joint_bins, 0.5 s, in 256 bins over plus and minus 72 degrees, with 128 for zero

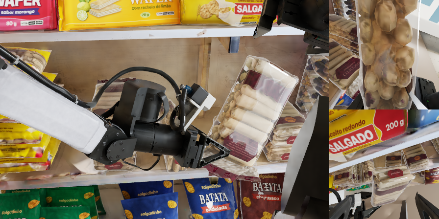R joints -27 62 97 -83 -22 0, 221 -266 374, 72 7 -69, -18 -94 -28, 92. L joints -52 91 42 27 29 -6, 208 -165 159, 13 -94 -32, -94 -22 27, 50. Camera -249 -23 534, 85 -7 -52, -8 -100 0

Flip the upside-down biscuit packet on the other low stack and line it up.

128 128 128 128 128 128 255 142 108 119 116 134 157 122
